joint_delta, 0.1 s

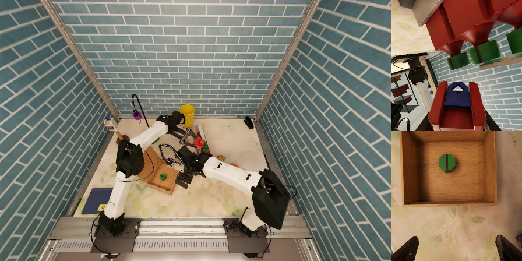R joints 52 93 67 -40 -7 -16, 218 2 109, 15 39 -91, 93 -36 1, 95. L joints -28 139 126 -60 69 -88, 379 -73 170, -34 -88 -35, 83 -45 34, 46. Camera -58 -60 801, 64 -1 -77, -1 -100 1

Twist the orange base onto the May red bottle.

R460451445452483436501 L500500500500500500489
